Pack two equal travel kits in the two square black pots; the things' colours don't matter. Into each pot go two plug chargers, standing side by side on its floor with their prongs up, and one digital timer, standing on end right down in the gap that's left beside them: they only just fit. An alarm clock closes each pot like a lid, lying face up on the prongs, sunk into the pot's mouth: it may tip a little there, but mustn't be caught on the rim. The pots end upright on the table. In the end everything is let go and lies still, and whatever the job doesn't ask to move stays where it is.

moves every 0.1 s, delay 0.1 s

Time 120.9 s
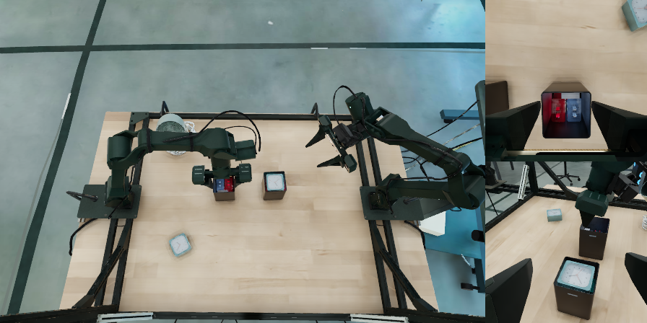C566 R555704346413534465463499593068 L485736332501597477400500497074

L500490500
L501496500
hold
hold
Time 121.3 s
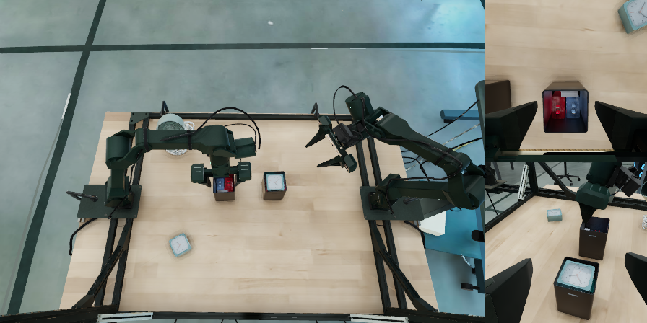C566 R555704346413534465463499593068 L484733332501597477400500497079

hold
L499501495501503500500
L496506481502510499500
L488513462504519499500
L480519447505527498500
L470525440507532498500
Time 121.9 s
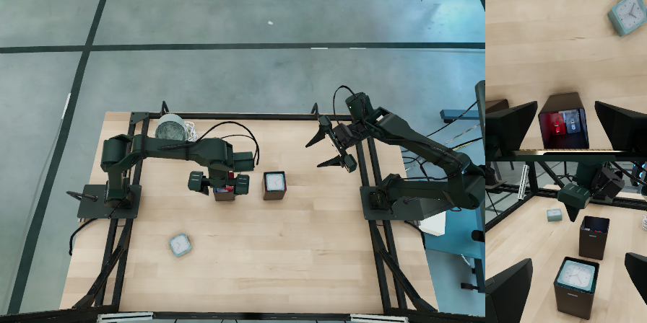C566 R555704346413534465463499593068 L481736322498598480401501515079

L460527438507536497500
L453528442507538497500
L449528450507538496500
L449526461506535496500
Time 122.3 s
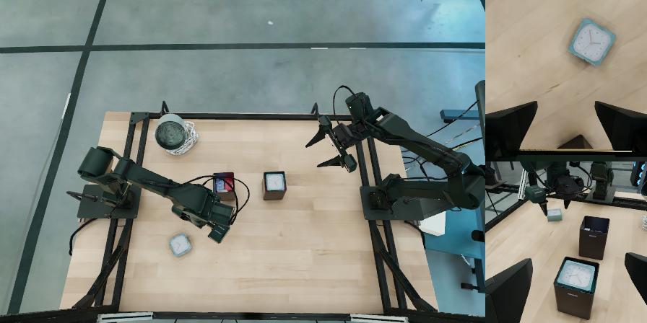C566 R555704346413534465463499593068 L465747298495600491421502561079

L454522472505531496500
L463517483504524497500
L478510491502514498500
L491504496501505499500
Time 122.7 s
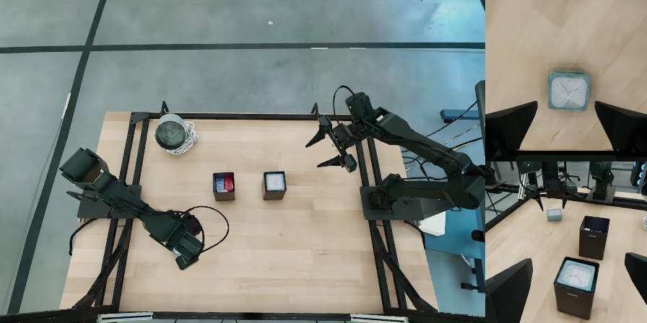C566 R555704346413534465463499593068 L448755288498600499450500587079

L498501499
hold
hold
hold
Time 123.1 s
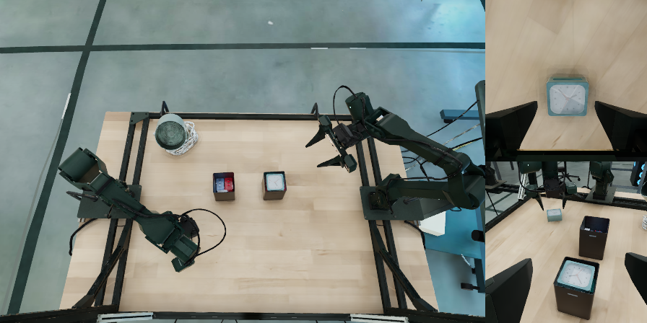C566 R555704346413534465463499593068 L447755288499600499452500588079

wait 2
L500503500
L501506500
L500508500
L499506500
L500505500
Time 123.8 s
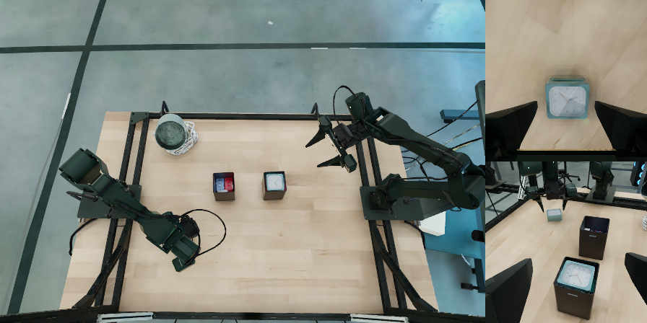C566 R555704346413534465463499593068 L447757288499600499452500588079

L499506501
L500506500
L500505500
L500505499
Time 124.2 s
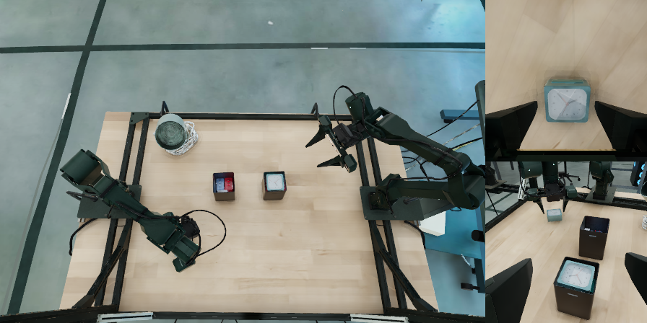C566 R555704346413534465463499593068 L447759288499600499452500588079

L500505500
L500503500
L500501500500499500460
L501500500500500500460
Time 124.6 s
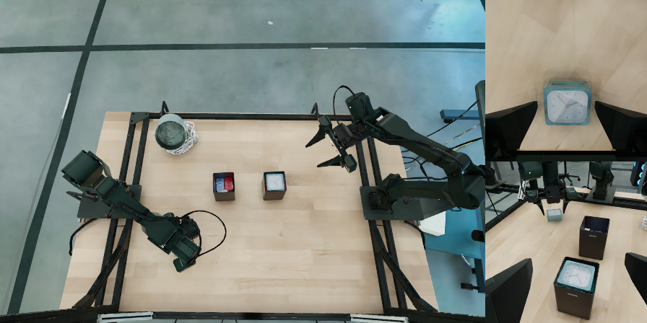C566 R555704346413534465463499593068 L447760288499600499452500588074

L500501500500500500460
L501500500500500500460
L499501501500500500460
L500500500500500500460
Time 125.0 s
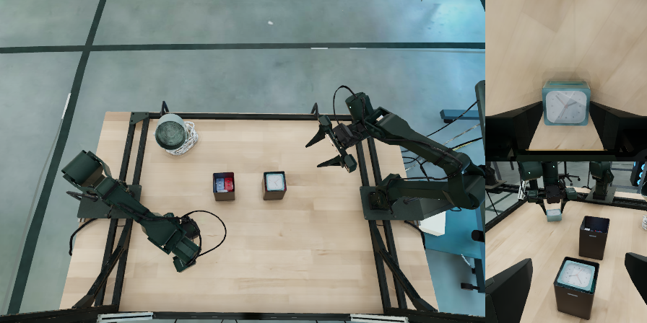C566 R555704346413534465463499593068 L447760288499600499452500588061

L499494500
L501488500
L500491499
L500496499
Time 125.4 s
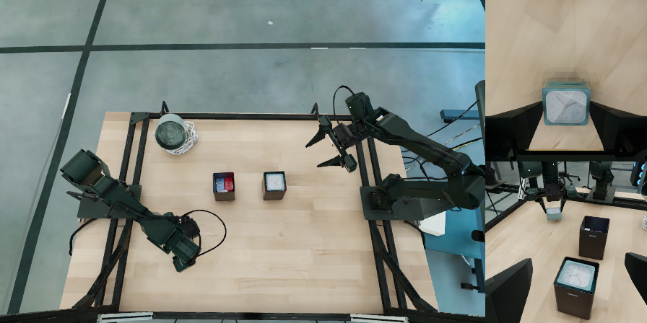C566 R555704346413534465463499593068 L447758288499600500452500588061

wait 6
L502499501
L508496503500502500490
L516491505500504500490
L522487509500506500490
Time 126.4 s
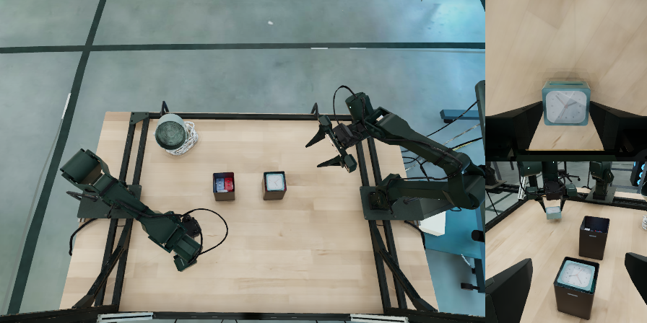C566 R555704346413534465463499593069 L449756288499600499453500588061

L528482514500506500490
L532479519501508500490
L535475524501509500490
L535473529501510500490
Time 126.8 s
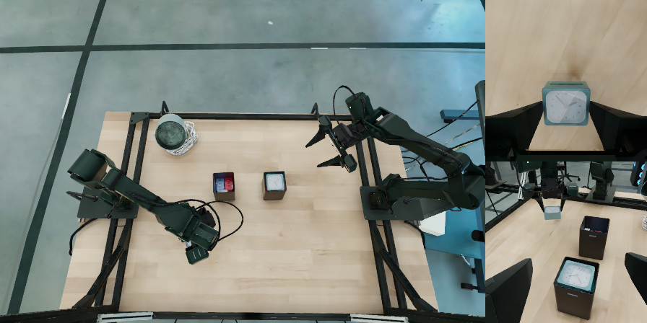C566 R555704346413534465463499593069 L461749294499600499462501592061

L535472535501510500490
L532471539501510500490
L529470543501510500490
L524471545501510500490
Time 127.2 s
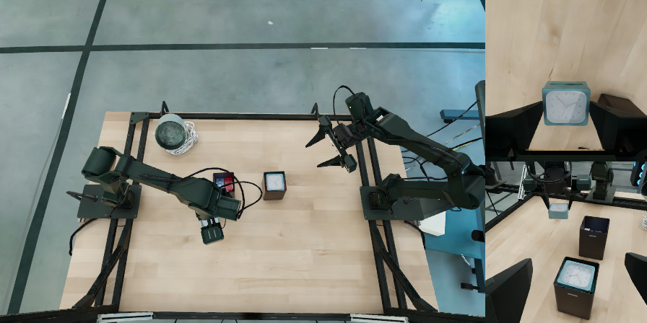C566 R555704346413534465463499593069 L475737308499600500474500597061

L519473546501510500490
L515474545500509500490
L510477542500509500490
L506480537500508500490
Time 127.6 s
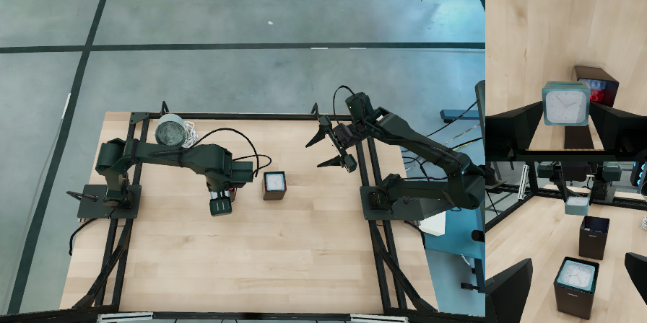C566 R555704346413534465463499593069 L483727327499600500487500599061

L503484529501506500490
L502488522501504500490
L501493513
L500498505
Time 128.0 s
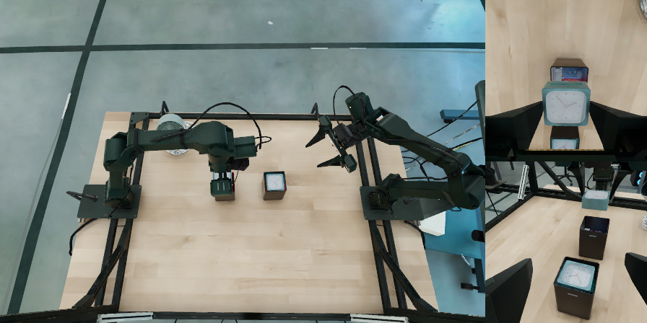C566 R555704346413534465463499593069 L484721338500600500494500600061

hold
hold
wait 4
L501506500
L500512500
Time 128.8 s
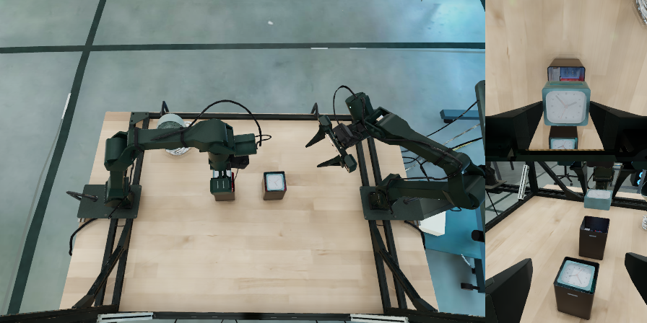C566 R555704346413534465463499593069 L484721338500600500495500600061

L500515500
L500515500500501501490
L500514499
L500514499
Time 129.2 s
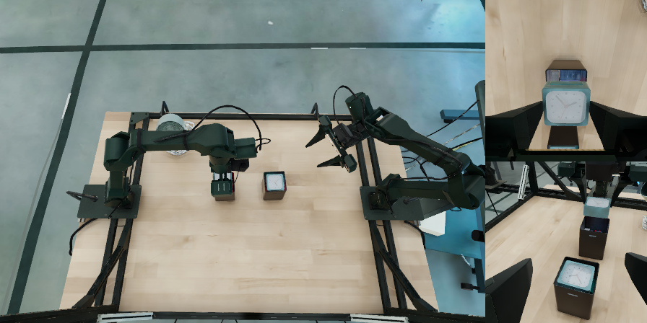C566 R555704346413534465463499593069 L484726338499600500495500600061

L500514499
L501512499
L500510500
L500508500
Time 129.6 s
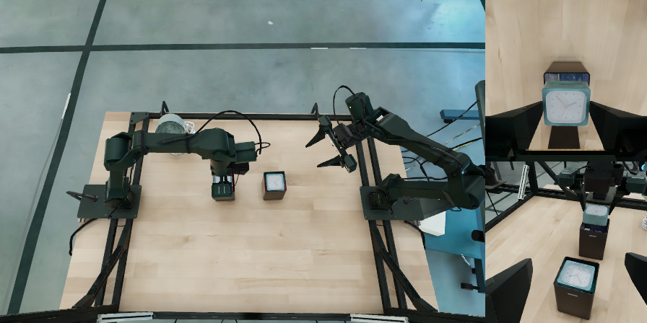C566 R555704346413534465463499593069 L484732338499600500496500600061

L500509500
L500509500
L500508500
L500507500
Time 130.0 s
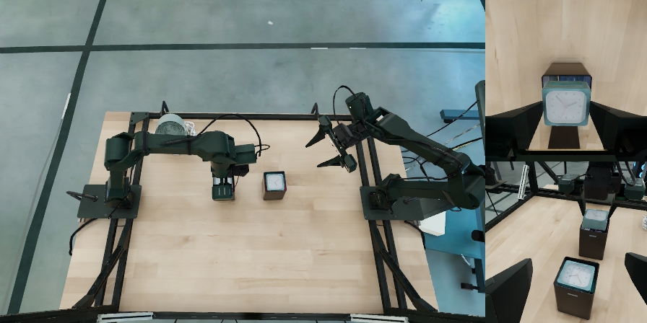C566 R555704346413534465463499593069 L484735338499600500496500600061

L500505500
L500504501
L500504502
L500505502
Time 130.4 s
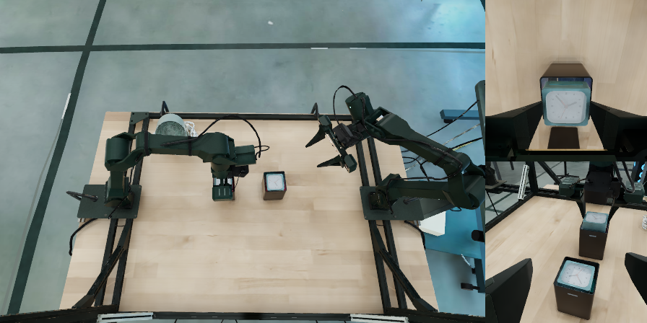C566 R555704346413534465463499593069 L484737338499600500496500600061

L500504502
L500504502
L500503501
L499502501
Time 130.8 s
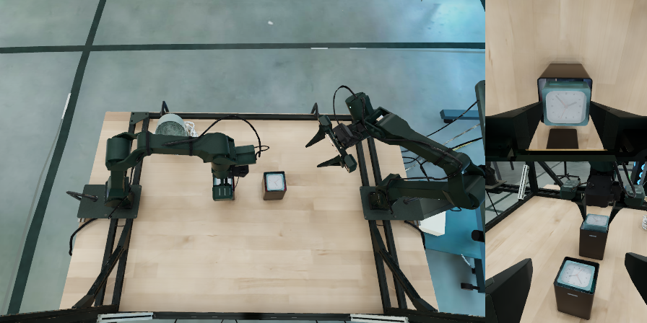C566 R555704346413534465463499593069 L484738339499600500496500600061

L500501500500500501514
L500500500500500501510
L500500500500500500508
hold
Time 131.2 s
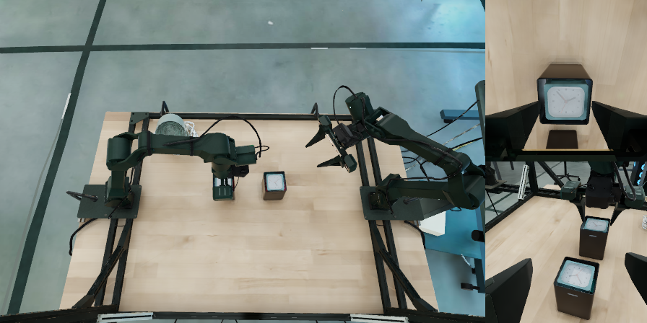C566 R555704346413534465463499593069 L484739339498600500496500600071

hold
hold
L500493500
L499488500
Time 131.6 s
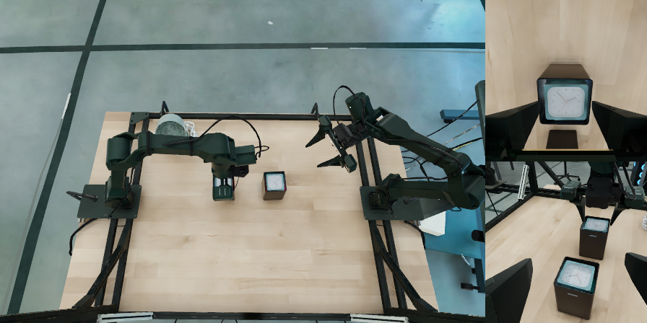C566 R555704346413534465463499593069 L484739339499600500496500600071

L501491500
L500497500
hold
hold
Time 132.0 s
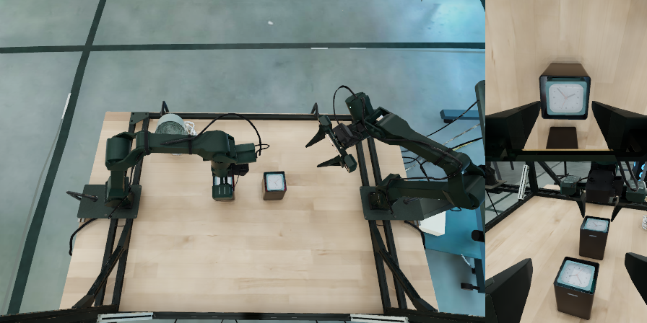C566 R555704346413534465463499593069 L484736339498600500496500600071

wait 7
L498495501500499499500
L493482503501498495500
L485464507501497490500
L477453509502496486500
L471449509503496484500
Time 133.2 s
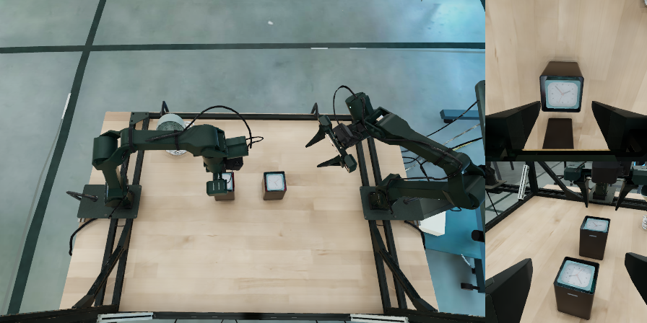C566 R555704346413534465463499593069 L480726341508600502493499600071

L466451507503496484500
L467458505503496485500
L471469503503496488500
L482482501502498492500
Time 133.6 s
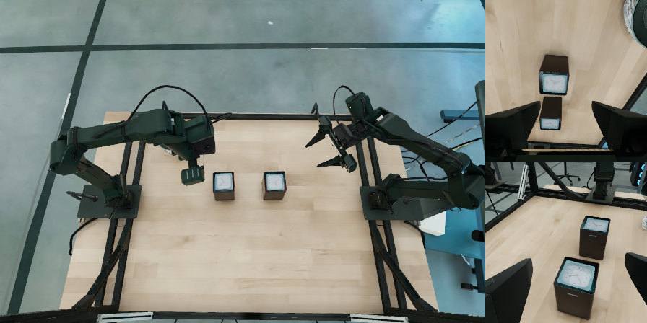C566 R555704346413534465463499593069 L468708344528596507487497599071

L492492500500499497500
L499498501
hold
hold
